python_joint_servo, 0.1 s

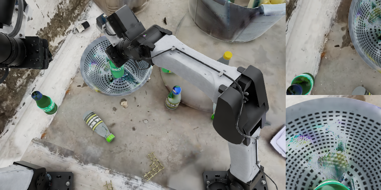R joints 43 121 106 -36 -1 -1, 404 80 163, 45 45 -77, 71 -71 0, 28. L joints -16 78 98 -83 -8 -14, 281 250 312, 47 0 -88, -2 -100 -1, 60. Camera -19 -6 742, 41 -1 -91, -1 -100 1
right.servo_j([0.759, 2.104, 1.850, -0.632, -0.016, -0.024])
right.gripper.move(0.028)
left.servo_j([-0.286, 1.360, 1.714, -1.449, -0.134, -0.241])
left.gripper.move(0.060)

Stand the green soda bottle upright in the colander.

right.servo_j([0.759, 2.099, 1.794, -0.572, -0.017, -0.025])
right.gripper.move(0.022)
left.servo_j([-0.286, 1.360, 1.714, -1.449, -0.132, -0.241])
